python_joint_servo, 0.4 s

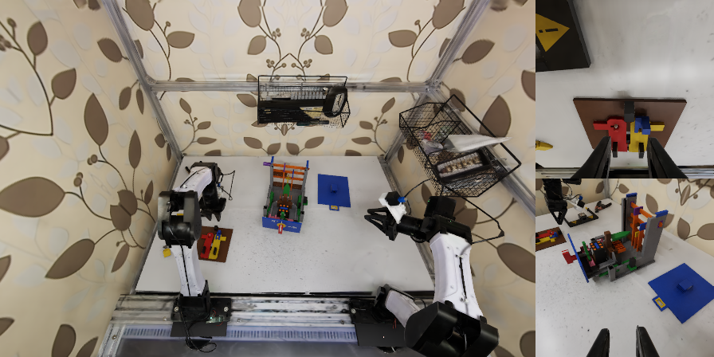R joints -26 60 53 -59 -62 -63, 245 -262 241, 57 70 -43, 78 -63 0, 21. L joints -2 115 89 -77 -1 5, 323 302 73, -24 2 -97, -10 -99 0, 33. Camera -127 70 889, 63 1 -78, 1 -100 -1
right.servo_j([-0.457, 1.039, 0.918, -1.028, -1.075, -1.096])
right.gripper.move(0.021)
left.servo_j([-0.035, 2.015, 1.554, -1.347, -0.023, 0.083])
left.gripper.move(0.033)

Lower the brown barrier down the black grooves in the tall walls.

left.servo_j([-0.036, 2.023, 1.549, -1.346, -0.025, 0.080])
left.gripper.move(0.034)
